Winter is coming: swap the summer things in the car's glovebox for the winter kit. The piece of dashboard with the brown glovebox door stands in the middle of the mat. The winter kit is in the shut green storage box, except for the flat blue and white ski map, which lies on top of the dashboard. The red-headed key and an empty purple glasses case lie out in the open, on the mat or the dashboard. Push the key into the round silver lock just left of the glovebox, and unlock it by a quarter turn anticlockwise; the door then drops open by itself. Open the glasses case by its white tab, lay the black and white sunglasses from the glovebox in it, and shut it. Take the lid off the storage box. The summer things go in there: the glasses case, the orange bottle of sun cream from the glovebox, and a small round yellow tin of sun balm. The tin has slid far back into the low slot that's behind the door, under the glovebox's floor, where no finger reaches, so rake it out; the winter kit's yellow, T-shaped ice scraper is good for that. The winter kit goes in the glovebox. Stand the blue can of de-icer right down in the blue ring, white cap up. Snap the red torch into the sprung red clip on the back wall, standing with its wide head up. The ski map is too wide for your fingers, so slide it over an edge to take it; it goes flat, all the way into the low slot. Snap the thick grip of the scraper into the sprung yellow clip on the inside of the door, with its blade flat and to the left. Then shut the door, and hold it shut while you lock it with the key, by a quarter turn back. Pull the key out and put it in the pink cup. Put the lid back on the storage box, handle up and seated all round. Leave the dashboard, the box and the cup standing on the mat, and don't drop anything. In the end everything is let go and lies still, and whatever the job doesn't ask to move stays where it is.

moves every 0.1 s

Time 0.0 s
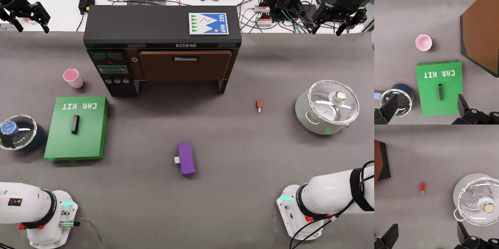C566 R628651403495599488600505498089e631595293 L373655405500600491600500495088e368596292

R499504500501495502460 L501512491500500500460
R499509500502490503460 L502524482501499500460
R498513501502486505461 L503534474502499500460
R498511501502489504477 L503527473502499500475
R497511500503488505493 L505525467503498500490
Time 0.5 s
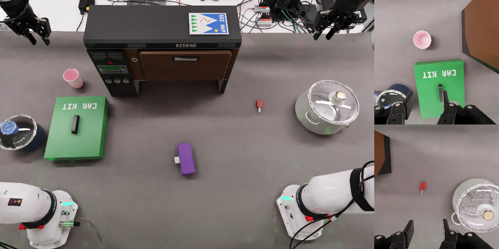C566 R627654403494599487599507509048e631595293 L373665402500600490600500495047e368595289

R497512500503487506500 L506525465503498500500
R497513499504485508500 L506529462504497500500
R498510498503488507500 L506523468503498500500
R498510497503488507500 L506525467503498500500
R497510496504487507500 L506527467504498500500
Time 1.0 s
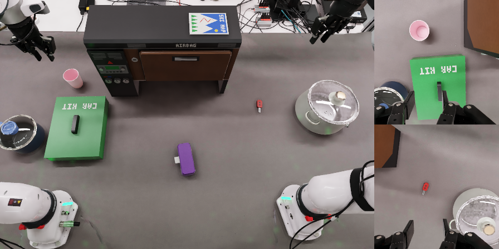C566 R627660404491599488596513527048e632595293 L374676392500600492600500496045e368592278

R496512497504485507500 L507531465504497500500
R497509496504489506500 L506524470504497500500
R497509495504488506500 L506524468503498500500
R496510495504487507500 L506525468504498500500
R495512494504485507500 L507529466504498500500
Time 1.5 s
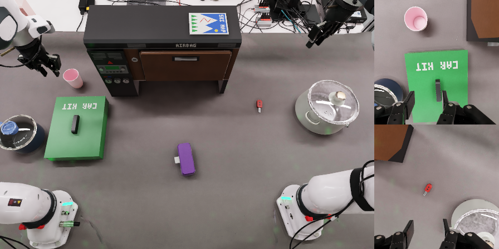C566 R626666404487598488588517543048e632595293 L375689383500600493600500498045e367591271

R496509494504489506500 L507523471504498500500
R496510494504489506500 L507524470504497500500
R495512495504487507500 L506525469504497500500
R495514494504485508500 L507529467504497500500
R496510495503489506500 L506522472504498500500
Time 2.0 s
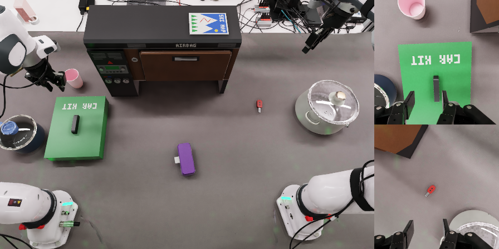C566 R624672404483598487578521558048e632595293 L376701373500600495600500500045e367591265

R496512495503489506500 L507522471504498500500
R494514496504487507500 L507523470504498500500
R493517497504485508500 L507528467504497500500
R495514497503489506500 L506521473504498500500
R495515498503489506500 L506522472504498500500
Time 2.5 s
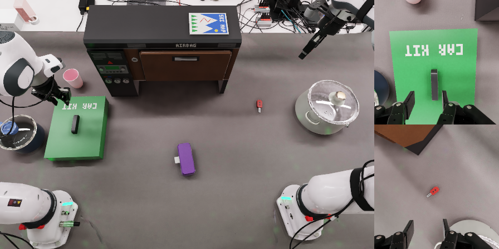C566 R622678402480597486566524571048e632595293 L377713364499600496600501501045e367591260

R494517499503488507500 L507523471504498500500
R492521500504485508500 L508528468504497500500
R494518501503489507500 L507521474504498499500
R493524501503486507500 L506510482504498499500
R490529501504482509500 L505499490503498499500
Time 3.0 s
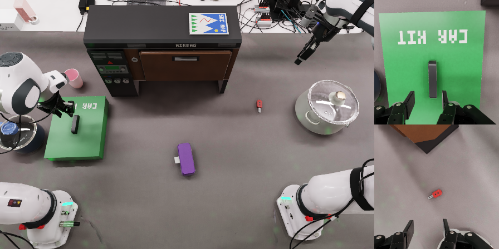C566 R620684402476596485553526581048e632596294 L377723356499600497600501502045e367591258

R488536501505478510500 L505493495503498499500
R487540500506476511500 L505492497503498499500
R486540500506476511500 L505493497503499499500
R486539499506476511500 L505493497503499499500
R486536499504476512500 L505494497
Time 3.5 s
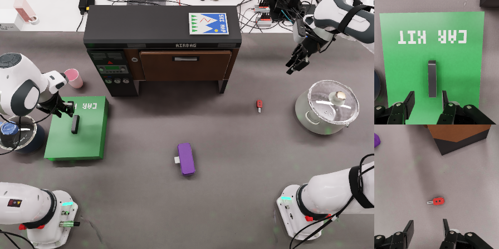C566 R616700401470593481519526595048e632598300 L378722356500600499600500503045e367592256

R487534499502476513500 L504496497
R488533501500476513500 L502498498
R489532502498476513500
R489529504497476514500
R489526505497476514500
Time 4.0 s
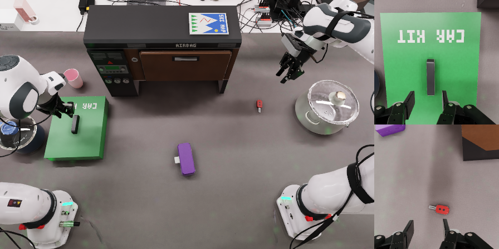C566 R613713398466589471488527596048e633602309 L379721355500600501600500503045e367592253

R490524506497476514500 L500501502
R491523506497475514500 L500501501
R492522506497475514500
R493522506498475513500
R496522505498474512500
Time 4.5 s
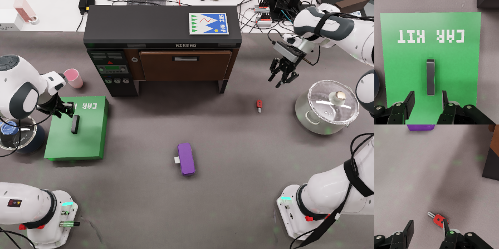C566 R609723398463582457455525586048e635611321 L379721355500600501600500503045e367592253

R498523504499473511500
R500522504499473510500
R500521505499473510500
R501520505500473510500
R501520505500473510500
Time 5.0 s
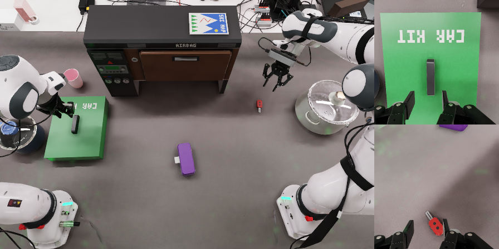C566 R607733397470577444424516563048e635622332 L379721355500600501600500503045e367592253

R502520505500473509500
R502519504500473509500
R502513505500481506500
R502511505500482505500
R503510504500482504500
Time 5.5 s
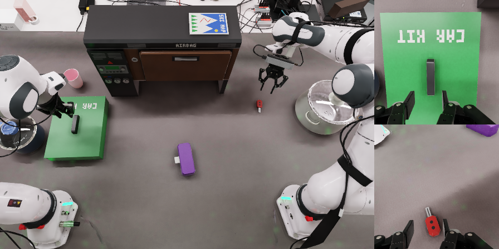C566 R607740397478575437409507540048e635630338 L379721355500600500600500503045e367592253

R502509504500482504500e506519511
R501506504500487503500e508516509 L500500502
R500506504500488503500
R504506504500488504500
R505506503500487504500
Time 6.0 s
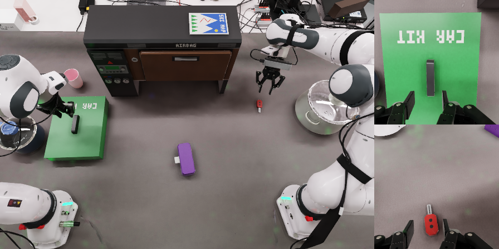C566 R606743398486574435403504526048e635634340 L379721355500600500600500503045e367592254

R504507503500487504500e512516507
R503505503500489503500e515514506
R502503503500493503500
R504500504500497502500
R505499503
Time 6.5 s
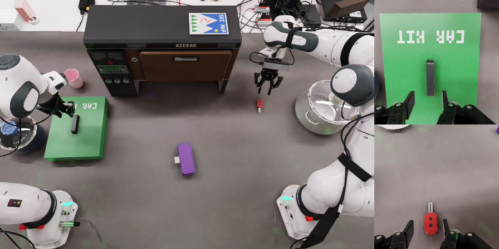C566 R606746398490574434401500515048e638638342 L379721355500600500600500503045e367592254

R504497503
R503497502
R502498502
R502500501
hold
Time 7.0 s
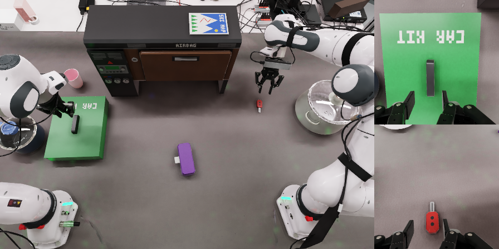C566 R607745398491574434401500513048e639638342 L379721355500600500600500503045e367592254

hold
hold
hold
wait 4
R499508495495500500500
R497516491490499501500
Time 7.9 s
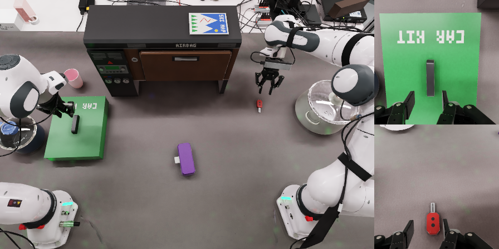C566 R608745397491573432401500513048e639640343 L379721355500600500600500503045e367592255

R496524489487499502500 L499515500
R493531490485499502500e499559520 L499530501
R493527495489500502500e502552516 L499532501
R492525497491501501500 L498540502
R493519499493502501500 L498540502
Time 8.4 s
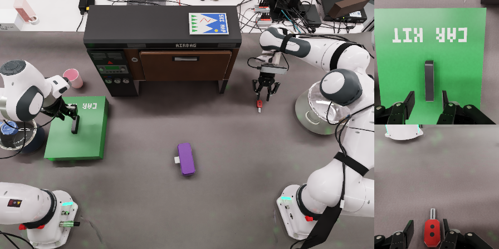C566 R607754392491561421401499510048e639655348 L379729355500600500600500503045e367591261

R495514498494502500500 L497538503
R495508500496502499500e503524504 L497529502
R495507500e504519503 L497524502
R493506500 L497520502
R494507500 L496518502
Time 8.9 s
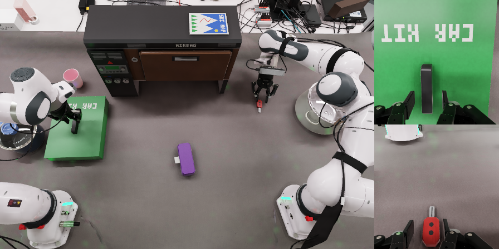C566 R606757392491557419401499510048e640662349 L379737355501600499600499503045e368591270

R496506499 L496517502
R496506498 L496516501
R495506498e507510500 L496515501
R495507498e509511500 L496515500
R494507498 L496514500
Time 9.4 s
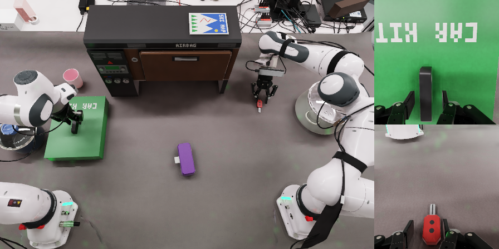C566 R607759392491558419400499510048e642664349 L379742356501600499600499504045e369592276

R494507497 L496513500
R495505497 L497510500
R495503498 L497507500
R494501499 L497505500
R494501499 L497504501
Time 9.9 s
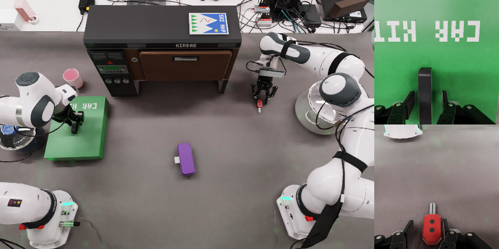C566 R607761391490557419401498511048e643666349 L379744356501600499600499504045e369592278

R494501499 L497503501
R495502499 L496503500
R497502499 L497503499
R498502499 L498502499
hold
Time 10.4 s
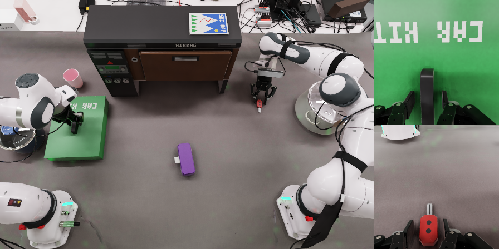C566 R605761391490557418401500512048e643666349 L378745356500600500600500503045e369592279

hold
hold
hold
R500500500500499500461 L501499500500500500460
R500500500500499500461 L501499500500500500460
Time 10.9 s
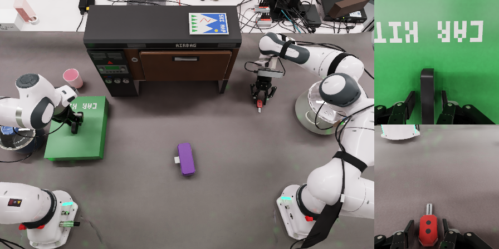C566 R605761391490557418401500512038e643666349 L378745356500600500600500503035e369592279

R500500500500500500463 L501499500500500500460
R500500501500500500479 L501499500500500500474
R501500501500500500482 L501499500500500500481
R501500501500500500482 L501499500500500500481
R501500501500500500482 L501499500500500500481
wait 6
R500488499
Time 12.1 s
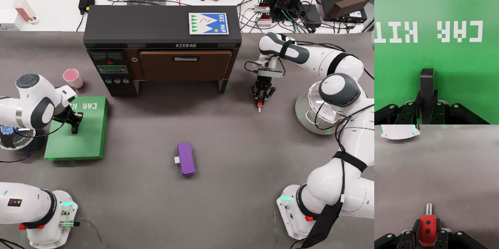C566 R605761391490557419401500512027e643666349 L378745356500600500600500503019e369592279

R500475499
R492467489501505500490
R484460480502510499490
R482462474502512499490
R480466463501514499490e545441476
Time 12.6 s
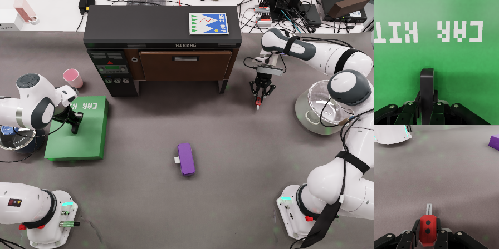C566 R601753391485560421402501519027e647658347 L378745356500600500600500503019e369592279

R477470456501517498490e545440471
R474474452501518498490
R471475449501519498490
R471475449500519497490
R469474449500519496490
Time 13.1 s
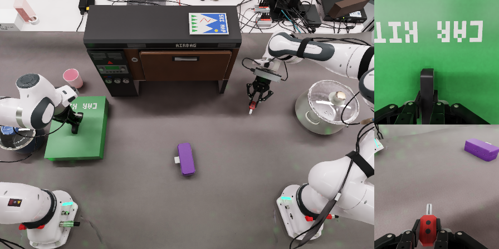C566 R589746380469561427408501539027e658644340 L378745356500600500600500503019e369592279

R480480459500514496490
R479481460500514495490
R476480462500516495490
R469479460500518495490
R478482465500515495490
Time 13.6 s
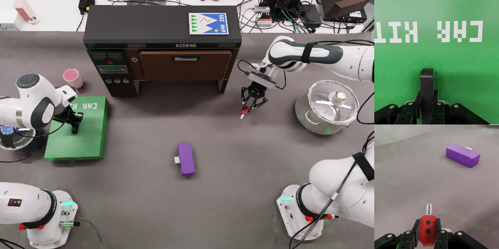C566 R577741371459563434416503554027e661633333 L378745356500600500600500503019e369592279

R478483465499515494490
R476483466499516493490
R470482465498518493490
R478486470499514493490
R478487470499514492490
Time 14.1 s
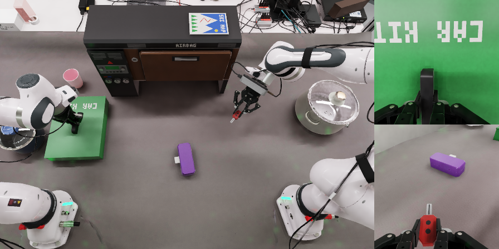C566 R565736363452564440426507566027e659624327 L378745356500600500600500503019e369592279

R476487472498516491490
R470486471498518491490
R480489475499514491490
R480491476499514490490
R477491478498515489490
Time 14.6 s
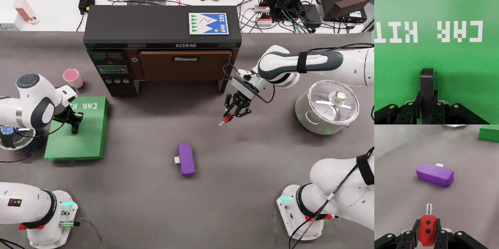C566 R551731356448566446437513577027e655617323 L378745356500600500600500503019e369592279

R471490478498517489490
R479494481499514490490
R477495482499514489490 L499495500
R475495483499515488490 L499491500
R469494484498516487490 L499487500
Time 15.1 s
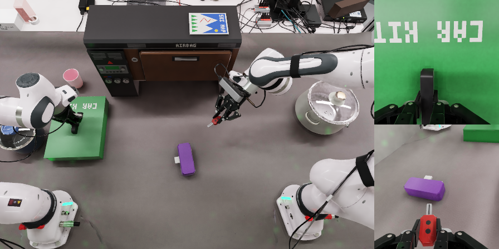C566 R538726352444568452451520585027e649612319 L378744356500600499600500503019e369592278

R477497486499513489490 L500487500
R476497488500514488490 L499480500
R474496490500515488490 L498474499
R470495490499517487490 L497468499
R478497491500514489490 L497472499
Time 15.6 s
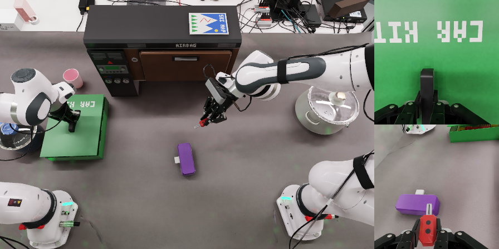C566 R523722348445572458466527590027e640608317 L378738355499600499600501503019e368591271

R476496495501515488490 L494468499
R473493499501517488490 L490465499
R467491502501519488490 L487461499
R477493503501515490490 L490469500
R476494507502515491490 L484468503
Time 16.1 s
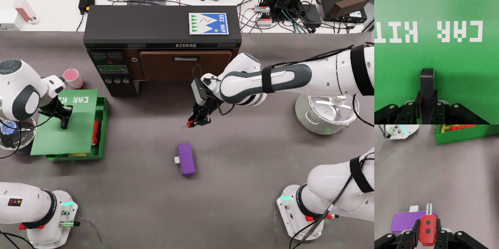C566 R510719345446577465482530594027e629606314 L374726355499600499600501504019e367591258

R475494513502516491490 L479467505
R470494517503519491490 L472463507
R477495514503515492490 L476470507
R477494515504515492490 L473477516
R477493517505516491490 L471484524
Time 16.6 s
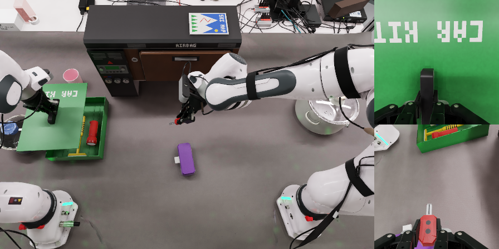C566 R497717348447581475500530596027e619606313 L366715357500600500600500504019e366592251

R474492521505518491490 L466488531
R482493517505515493490 L472493527
R482491516505515494490 L471500533
R484490518506516495490 L470506537
R482489520507518494490 L467509543498502501490
